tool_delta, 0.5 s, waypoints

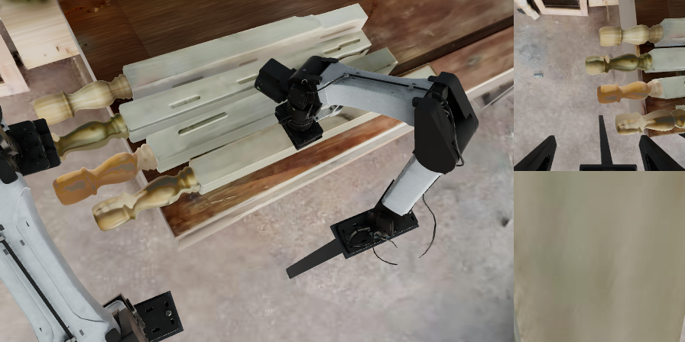R 248 835 445, 20 98 10, 48 -1 -87, 56. L -247 592 244, -17 90 41, 91 -1 40, 79. Camera 896, 17 91 38, 98 -18 0

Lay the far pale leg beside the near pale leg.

R493499528501501501460 L500500500500500500499
